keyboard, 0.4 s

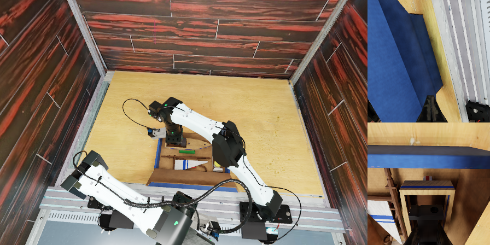R -25 814 430, 10 99 -1, 4 0 100, 20. L 18 664 139, 24 78 58, -34 62 -70, 0. Camera 883, 1 84 55, 100 -1 0

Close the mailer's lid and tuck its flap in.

R> a1 f1 z15
